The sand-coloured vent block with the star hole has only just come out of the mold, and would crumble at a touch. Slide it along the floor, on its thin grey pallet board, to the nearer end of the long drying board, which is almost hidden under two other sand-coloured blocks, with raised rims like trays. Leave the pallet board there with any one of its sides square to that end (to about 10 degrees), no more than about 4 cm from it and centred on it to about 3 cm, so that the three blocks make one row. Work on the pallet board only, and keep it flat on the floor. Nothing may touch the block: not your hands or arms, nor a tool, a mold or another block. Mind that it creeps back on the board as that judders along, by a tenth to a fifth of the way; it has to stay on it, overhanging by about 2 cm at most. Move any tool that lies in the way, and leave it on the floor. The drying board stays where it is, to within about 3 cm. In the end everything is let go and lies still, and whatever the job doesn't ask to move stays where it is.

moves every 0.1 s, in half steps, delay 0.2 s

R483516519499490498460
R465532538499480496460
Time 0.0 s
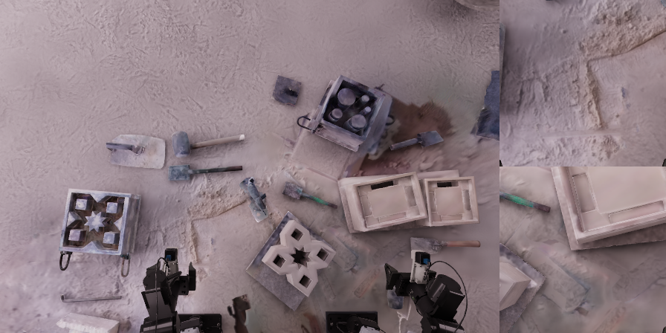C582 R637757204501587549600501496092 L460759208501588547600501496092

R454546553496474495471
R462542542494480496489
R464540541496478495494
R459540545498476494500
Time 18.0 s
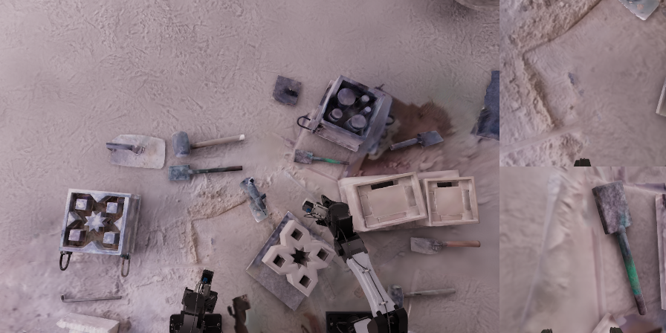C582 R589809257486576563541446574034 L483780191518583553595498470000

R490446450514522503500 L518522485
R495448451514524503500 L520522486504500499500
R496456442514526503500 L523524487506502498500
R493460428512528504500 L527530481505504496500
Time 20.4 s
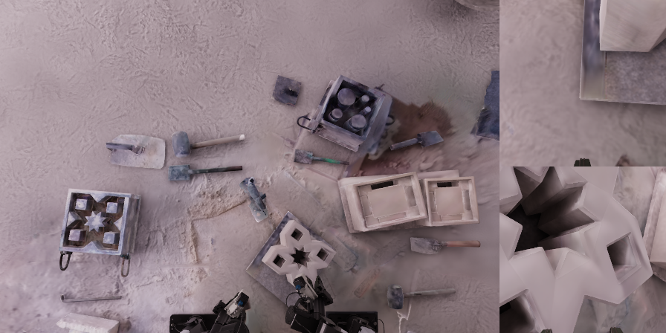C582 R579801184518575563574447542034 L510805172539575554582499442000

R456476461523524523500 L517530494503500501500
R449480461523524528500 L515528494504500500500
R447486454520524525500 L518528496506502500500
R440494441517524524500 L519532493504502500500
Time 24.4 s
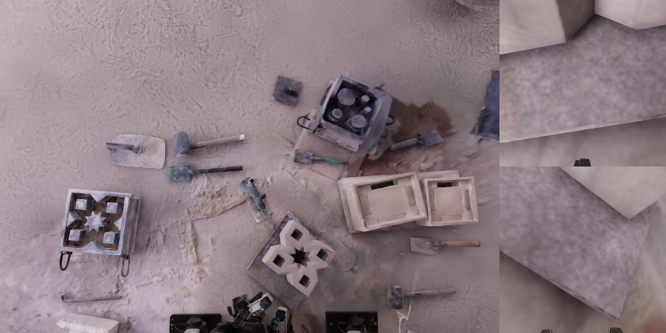C582 R559831146540572558591461486034 L533831166553568551568503426000

R502512499505498502466 L521516492505500483500
R504524500504498500489 L508534493502500493500
R508532499 L495544498
R509532497 L492538501
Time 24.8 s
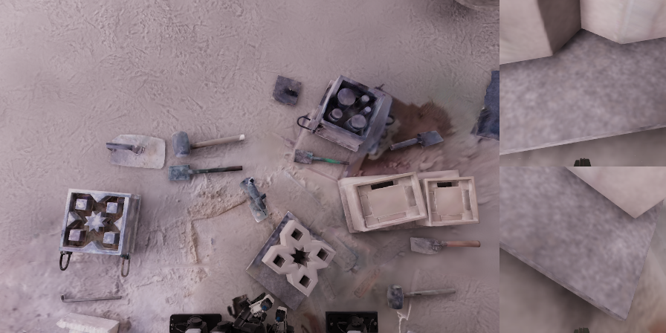C582 R558833146538572558592463486000 L536831165558562552567500425000

R509528497 L494532500
R508520497 L496524501
R508514497 L498516501
R508510497 L498508501
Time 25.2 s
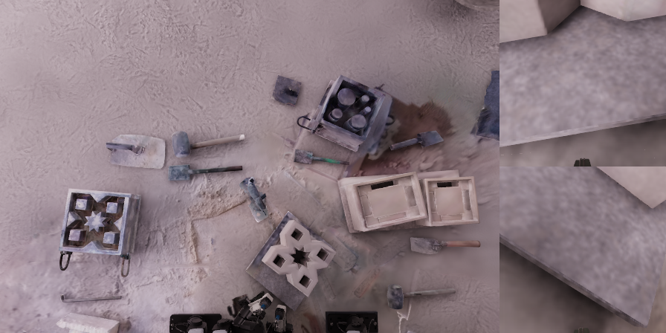C582 R558838146538571559592463485000 L535837165558563552567500425000

R509508497 L497506499
R513504501 L499502503
R515500505 L502498506
R518500508 L506498511
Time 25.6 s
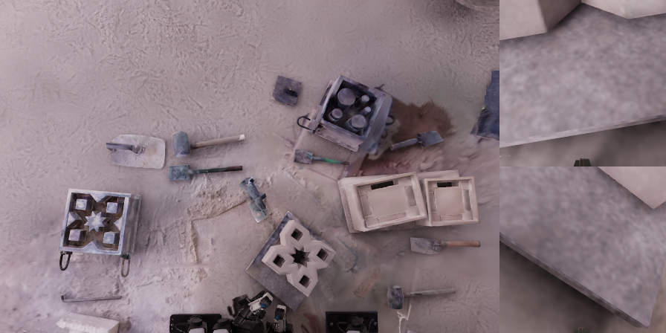C582 R558838146538571560592463486000 L536838165558562553567500426000

R521500509 L513498512
R518500508 L516498513
R517498506493502498500 L517498513
R515498507493504498500 L521498509
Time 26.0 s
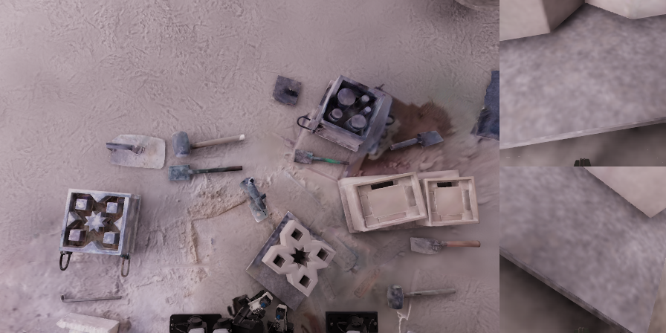C582 R560838148537569562592463487000 L535838166557563553567501426000

R515498507494504500500 L521498509
R515496507492504501500 L522498509
R516496509494504500500 L522498509
R517496513493504498500 L523498511
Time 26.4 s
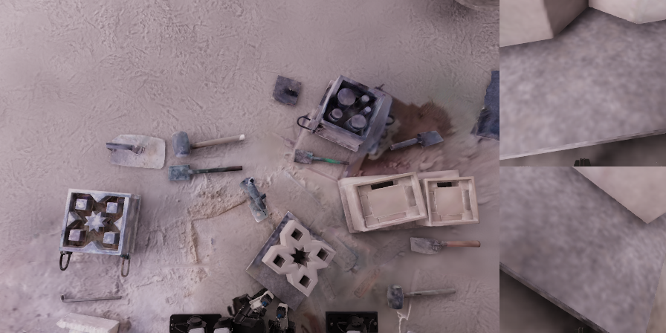C582 R561838149537569563592463487000 L536838167557563553568501426000

R520496514493504498500 L523496511
R523496517495504498500 L522496509
R525496521496506495500 L526496512
R525496521496506495500 L526496512
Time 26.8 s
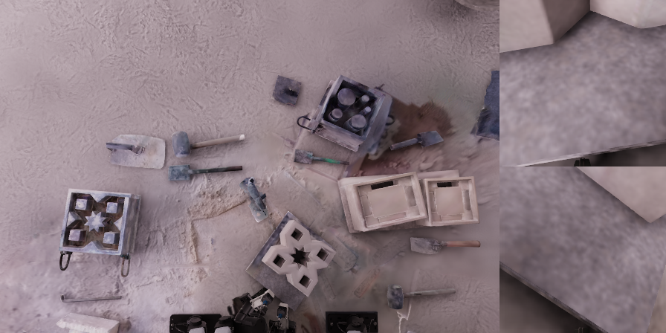C582 R561838149535570562593464488000 L537838168557563553568502426000

R524496519497506492500 L526496512
R524496519497506492500 L526496512
R525498521499504492500 L526496512
R525498521499504492500 L526496512
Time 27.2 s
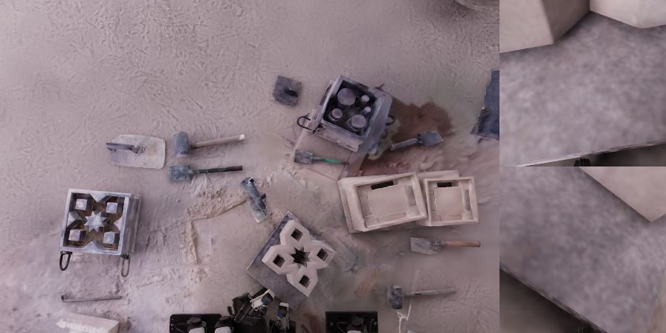C582 R560838149534572561593465489000 L537838168557563553568502426000

R525496521499504492500 L526496512
R525496521499506492500 L526496512
R525496521499506492500 L526496512
R525496521500506494500 L526496512
R524496519499506492500 L525496510
R524496519499504492500 L526496512
R524496519499506492500 L526496512
R525496521499506492500 L525496510
R525496521499506492500 L526496514
R525496523500506494500 L529496515
R525498523500506494500 L530496517
R526496525499506492500 L532496518
R526496525499506492500 L535496519
R527496526500504494500 L536496523
R529496526499504492500 L539496524
R527496526502504493500 L541496525
R527496526501504491500 L541496525
R527496526502504493500 L541496525
